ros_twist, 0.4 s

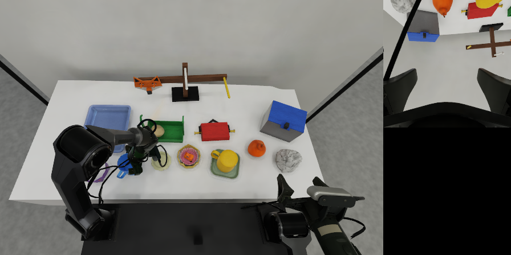R 109 -310 322, 89 0 -45, 4 100 7, 99. L 215 253 77, -16 48 -86, 95 30 -1, 73. Camera -4 5 859, 46 -1 -89, 2 -100 2

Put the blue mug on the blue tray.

right_twist: {linear: {x: 0.000, y: 0.000, z: 0.000}, angular: {x: 0.00, y: 0.00, z: 0.00}}
right_gripper: {position: 0.099}
left_twist: {linear: {x: -0.001, y: -0.002, z: 0.001}, angular: {x: 0.00, y: 0.00, z: 0.00}}
left_gripper: {position: 0.032}
